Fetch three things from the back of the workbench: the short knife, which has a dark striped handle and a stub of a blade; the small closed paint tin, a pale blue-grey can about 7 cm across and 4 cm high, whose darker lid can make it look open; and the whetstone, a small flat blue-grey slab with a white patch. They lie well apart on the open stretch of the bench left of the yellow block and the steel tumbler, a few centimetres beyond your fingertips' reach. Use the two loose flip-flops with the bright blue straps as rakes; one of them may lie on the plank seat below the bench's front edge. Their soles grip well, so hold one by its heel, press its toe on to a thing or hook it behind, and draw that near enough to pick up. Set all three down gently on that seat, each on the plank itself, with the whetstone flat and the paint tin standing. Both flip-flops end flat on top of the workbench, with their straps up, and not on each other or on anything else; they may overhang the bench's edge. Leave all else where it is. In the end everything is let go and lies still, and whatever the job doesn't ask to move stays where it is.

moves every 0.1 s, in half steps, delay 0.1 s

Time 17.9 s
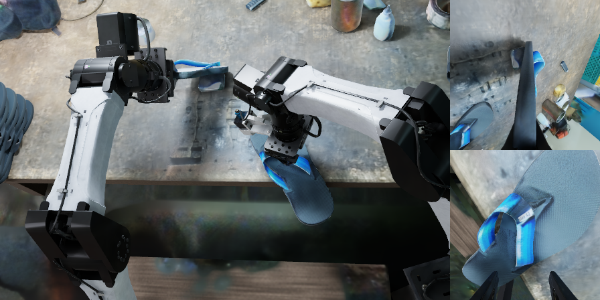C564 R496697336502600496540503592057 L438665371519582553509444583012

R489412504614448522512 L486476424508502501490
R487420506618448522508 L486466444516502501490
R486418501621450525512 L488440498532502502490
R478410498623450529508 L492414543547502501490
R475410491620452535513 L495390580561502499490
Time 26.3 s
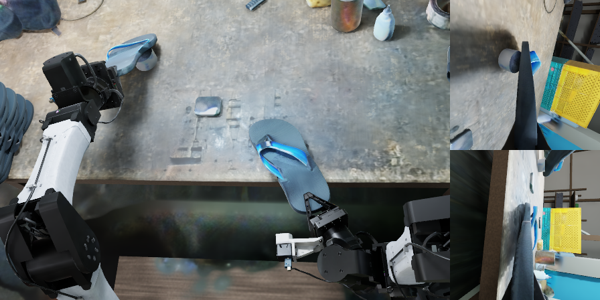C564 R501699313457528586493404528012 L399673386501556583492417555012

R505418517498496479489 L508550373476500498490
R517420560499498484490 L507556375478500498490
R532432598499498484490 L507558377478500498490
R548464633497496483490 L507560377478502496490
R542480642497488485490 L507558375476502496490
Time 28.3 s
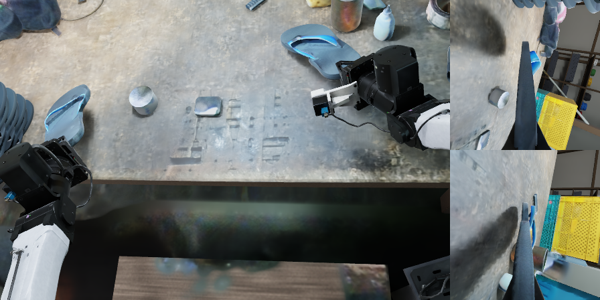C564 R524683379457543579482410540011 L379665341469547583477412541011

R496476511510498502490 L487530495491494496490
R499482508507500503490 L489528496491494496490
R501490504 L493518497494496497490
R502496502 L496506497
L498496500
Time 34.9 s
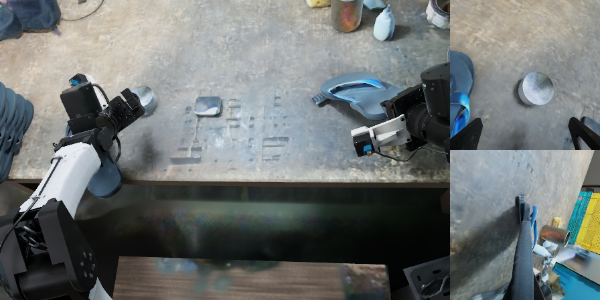C564 R541674346467566568473424560012 L398689374490568572591478534093

R423454479550514526490 L528568534461542533500
R399464477537520521490 L522560523472526521500
R377468473527524519490 L515560495473514511500
R370482467521530518490 L513558484477508506500
R374488466519530516490 L511558476477506504500
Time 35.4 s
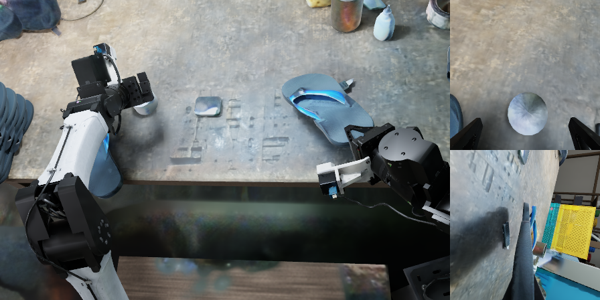C564 R519675334459547578477412542011 L401690386492572569599497516093

R375474470521528520490 L513558476479504502500
R403454484520524524490 L512556478480504500500
R424450492516518523490 L512556478480502500500
R463456503513516519490 L512552480482502499500
R482466507510512512490 L509536485488502500500
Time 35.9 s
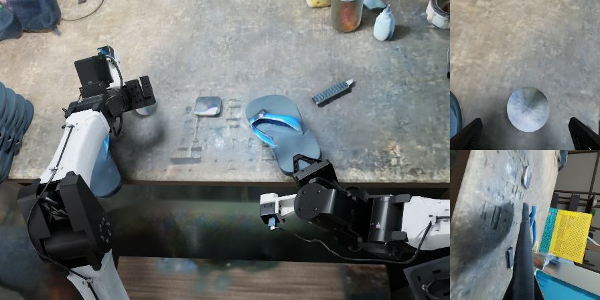C564 R497680326463543582479410538011 L401694385492576565599499514093

R495470507506510509490 L503516493
R495472505507506507490
R491474502505504507490
R491474502505504507490
R491478502505504507490
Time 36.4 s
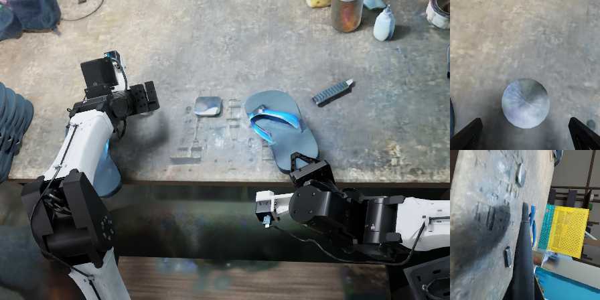C564 R497678327465541584483409537011 L402697383492578562599499513093

R496486501
R498494502
R500500500
hold
hold
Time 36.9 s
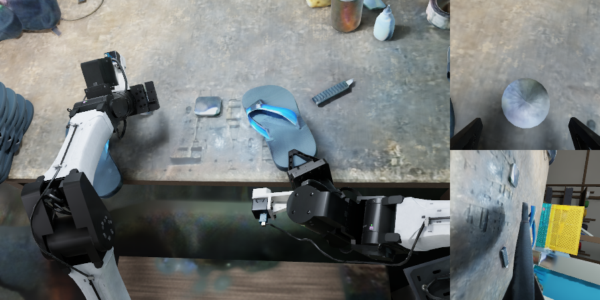C564 R496675327465538586486408535011 L402697383492578561599499513093

hold
L500496502
L500494502
L500496502
R494498501503498507490 L499498506
R490496500506498513490 L498502510
R489514496509496518490 L498512520
R496538491511496518490 L498520532
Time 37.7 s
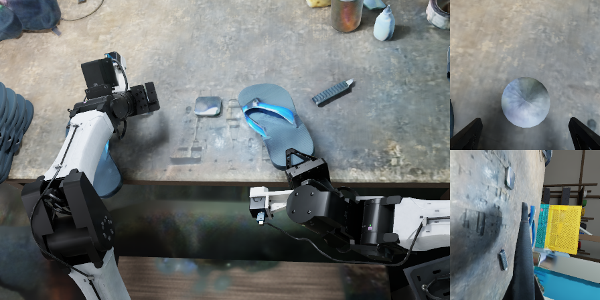C564 R494674327463535586491406534011 L402698383492579561599499513093

R505566487512496512490 L497534540
R508574487512496510490 L497542540
R511576486511498508514 L498542532
R511578484507498505500 L497538528
R510574481503498505512 L498524524
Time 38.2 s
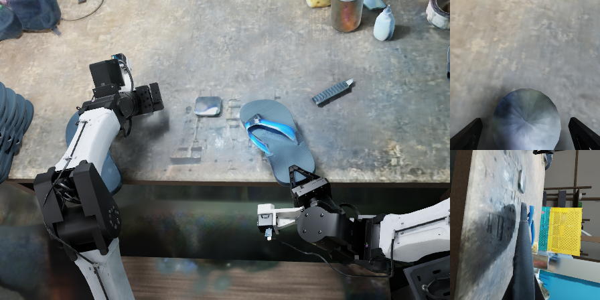C564 R495691324460531587492405530018 L402707388493580560599499513093

R512576482502498500500 L498512524
R515572487500500498511 L498502522506500501500
R518572493499500496511 L498496520506500501500
R528564491498502491540 L499496516
R537558487497504485535 L499496514
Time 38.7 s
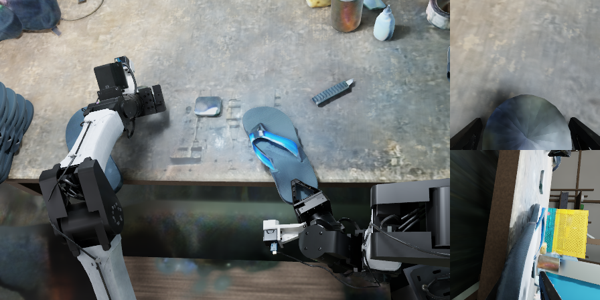C564 R496708322461532586488405529042 L401710389493579560599499513093

R552536471494506480533 L500498512
R563524459490506476515 L500498512
R570510452489504473516 L500498512
R570498452489504473509 L500498510
R566486464491502470508 L501500506
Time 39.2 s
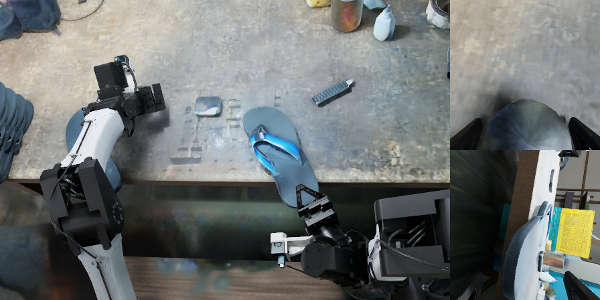C564 R499709314462536585485407533089 L401710390492579561599499514093

R564478475495500464500
R557456490496502467500
R547436497497502471500
R539428507488512488500
R538430515480522500500
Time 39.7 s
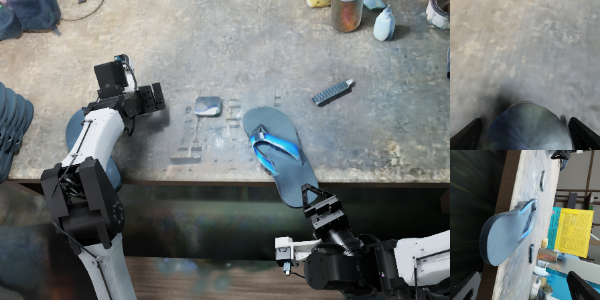C564 R502694310462540583484408537094 L401710391492578562599499514093

R541466540462544519500
R543496561447560535500
R547530572438570539500
R544548567435570541500
R543558561435572541500
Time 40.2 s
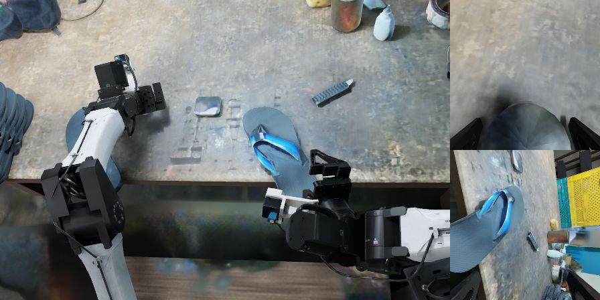C564 R504681322477550584524420554094 L401710391492578562599499513093

R544558559435574541500
R545552555439578543500
R545550553441582542500
R544550545444584540494
R545550541444588538494
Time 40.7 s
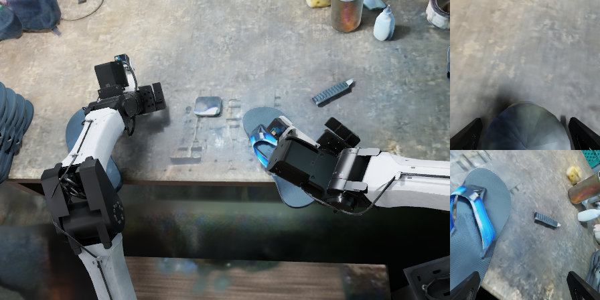C564 R508685339497570571574453549093 L401710391492578562599499513093

R544548535446590537492
R545546533447592535495
R544544527447594533493
R544544525445594530495
R543542518446596528492
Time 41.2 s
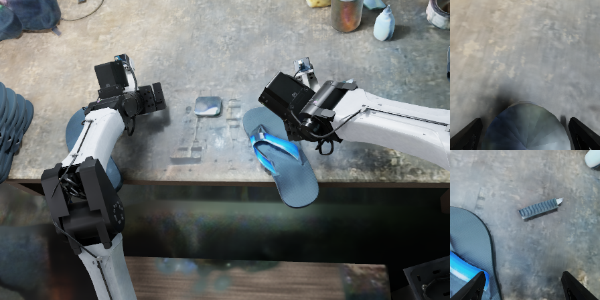C564 R511689356509586551599487504082 L401710391492578562599499513093

R544540514446596528494
R543538510444598526491
R542534506444600526493
R538534505443600524490
R536532501441598523494
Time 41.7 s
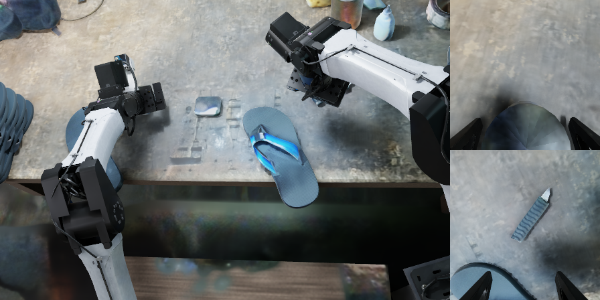C564 R514692372509596527584507446067 L401710391492578562599499513093

R534530502445588520492
R535528500450578519495
R530526493459554513495
R524524490470534507500
R520520471473516501500
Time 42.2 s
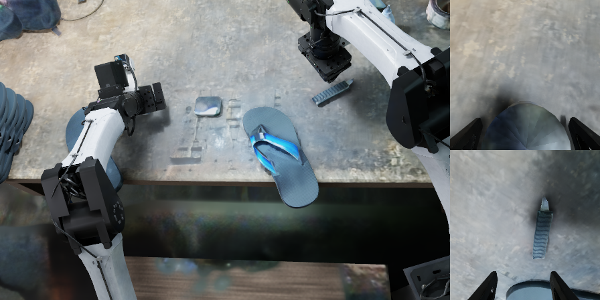C564 R517694385499599511547510412057 L401710391492578562599499513093

R517518463474508497500
R514518456474502497500
R516520458476500496500
R518522457474500495500
R518522457476500496500
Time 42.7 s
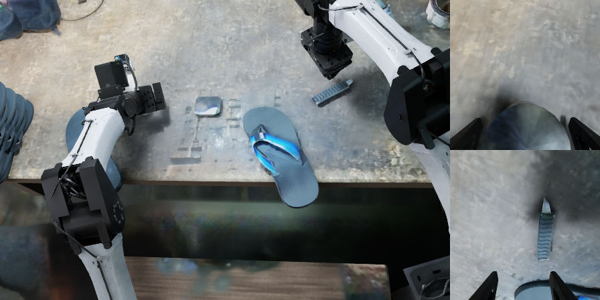C564 R518694386497599510542510410057 L401710391492578562599499513093

R518522461478500496500
R512516468483500495500
R510506479489500496500
R506502489494498499500
hold
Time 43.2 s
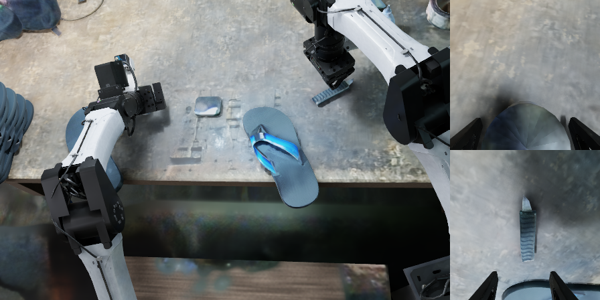C564 R519697381500600499542500409057 L401710391492578562599499513093

R499494504
R499494504
R501494504
R501494504
R501494504
R499496504
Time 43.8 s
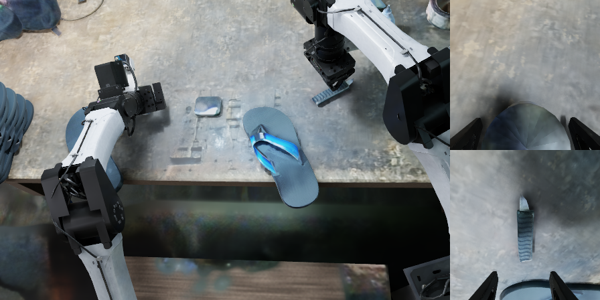C564 R519697380500600499543499410057 L401710391492578562599499513093

R499496504
R499496504
R499496504
R499496504
R499496504
R499496504
R497496504
R498496502
R499502506 L500500498500500500460
R499508508504500501500 L500500500500500500460
R505524507 L500500498500500500460
